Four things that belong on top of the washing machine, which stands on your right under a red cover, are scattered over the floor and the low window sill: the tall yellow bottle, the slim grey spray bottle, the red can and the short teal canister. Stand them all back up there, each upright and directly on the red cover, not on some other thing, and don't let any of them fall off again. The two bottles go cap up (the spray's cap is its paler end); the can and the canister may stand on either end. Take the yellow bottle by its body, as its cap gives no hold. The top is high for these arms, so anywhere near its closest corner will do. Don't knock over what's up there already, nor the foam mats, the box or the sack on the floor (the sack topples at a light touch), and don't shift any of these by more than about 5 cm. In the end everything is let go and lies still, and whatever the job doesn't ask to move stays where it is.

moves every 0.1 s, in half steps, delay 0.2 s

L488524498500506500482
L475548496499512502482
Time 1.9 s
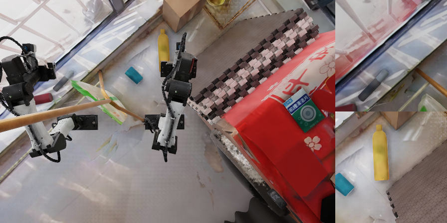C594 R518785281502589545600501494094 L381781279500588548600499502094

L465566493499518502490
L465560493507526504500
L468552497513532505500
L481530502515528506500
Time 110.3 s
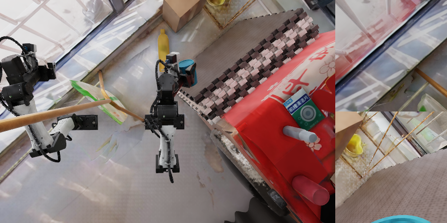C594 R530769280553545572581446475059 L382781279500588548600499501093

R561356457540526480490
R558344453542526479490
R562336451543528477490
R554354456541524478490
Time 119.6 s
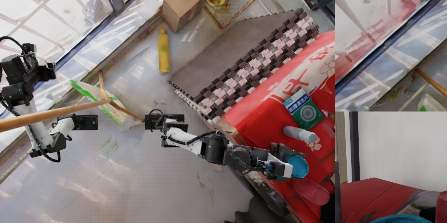C594 R605685200595471487488506401059 L382781279500588548600499501093

R494518499500502509490
R492518498500502509490
R495518497500502509490
R495520497502502510490
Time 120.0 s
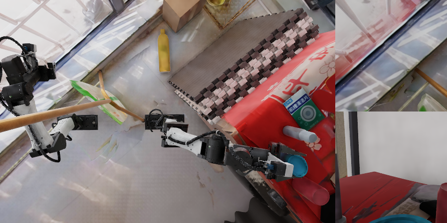C594 R606687199596474486488506401059 L382781279500588548600499501093

R492518498500502509490
R492518498500502509490
R492518498500502509490
R492516498500502509490
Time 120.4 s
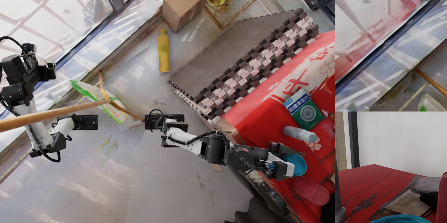C594 R606690199597480486487506401059 L382781279500588548600499501093

R492520498502502510490
R495526497500502513490
R500500500500500500490
hold
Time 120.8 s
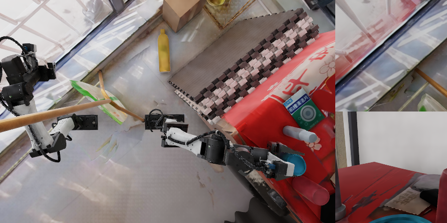C594 R606690199597481486487506401059 L382781279500588548600499501093

hold
hold
R502500501500500500529
R500500500500500500529
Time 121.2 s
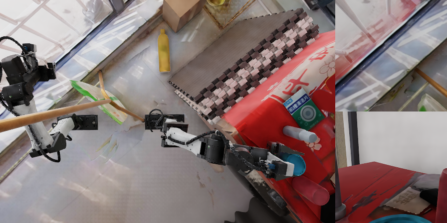C594 R606690199597481486487506401059 L382781279500588548600499501093

R501500498500500500525
R505506498
R507508499
R507510499
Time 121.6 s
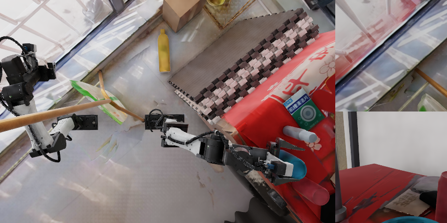C594 R605689199597479486487506401086 L382781279500588548600499501093

R507510499
R495506502
R482502504499500502500
R470498505
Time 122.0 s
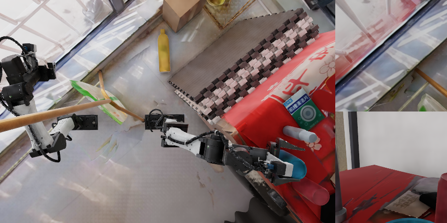C594 R605689199597479486487506401086 L382781279500588548600499501093

R463498506500500500500
R460498504
R460500504501500503500
R452496506500500500500
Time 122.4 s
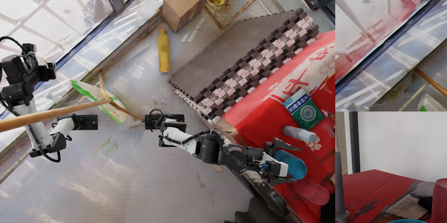C594 R600686200596476486487506401086 L382781279500588548600499501093

R443498506500500500500
R433504524498496504508
R430508540495492506508
R437518553491490509500
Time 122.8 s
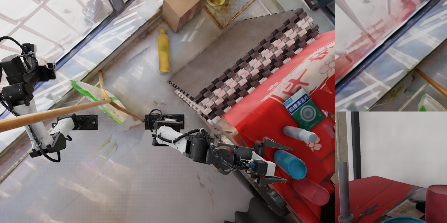C594 R591682201595471487488506401088 L382781279500588548600499501093

R471536539492492516500
R494556542488492523500
R508570549485492528500
R513580565481486533500
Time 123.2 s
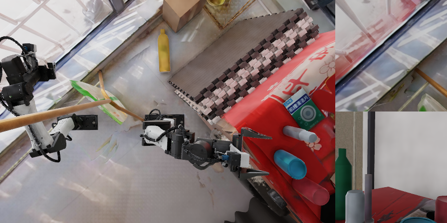C594 R576676210593463495496503400094 L382781279500588548600499501093

R509582570478486534500
R504582567475488532500
R505582561475492532500
R510590559472492533500
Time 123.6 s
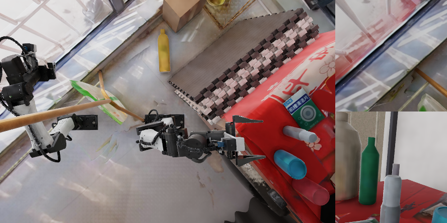C594 R574681220595469507507498400094 L382781279500588548600499501093

R512594560470492532500
R513602565467492533500
R511604566466490530500
R507604565467492528500
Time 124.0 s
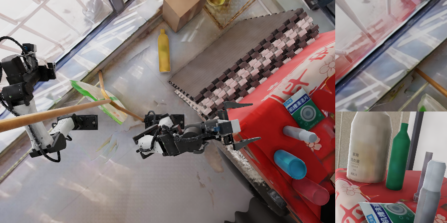C594 R570689234595478523522489403094 L382781279500588548600499501093

R505604561466492527500
R505584543471496521500
R505588539471496521500
R504598540473494522500
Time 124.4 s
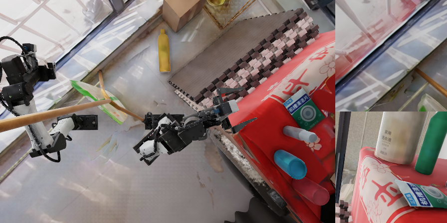C594 R568698244593489535532482407094 L382781279500588548600499501093

R499608554470490523500
R501592541474494520500
R501592541475494518500
R499596540475494518500
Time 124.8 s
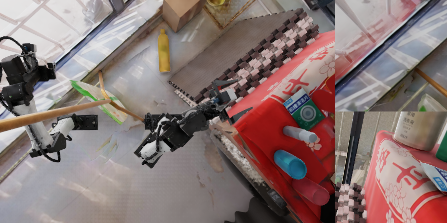C594 R567708251591498541540477411094 L382781279500588548600499501093

R496610547472490519500
R498588535478494516500
R496586534478494516500
R493588535481492515500
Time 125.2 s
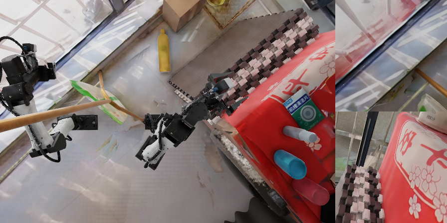C594 R566719258588509547547473416094 L382781279500588548600499501093

R490600542478490516500
R492584532484494514500
R491578536486492513500
R491580536486492513500
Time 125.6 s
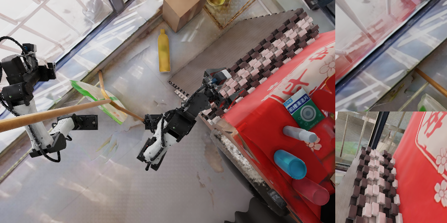C594 R565731264584519550554469422094 L382781279500588548600499501093

R487594543485490515500
R489578535487492511500
R486578536489492512500
R483578536489490512500
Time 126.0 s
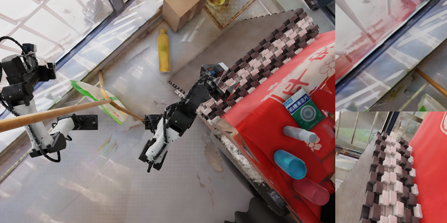C594 R563743270580529553560466428094 L382781279500588548600499501093

R479590541488488514500
R483576534489490512500
R481576533489490512500
R477578535489490512500
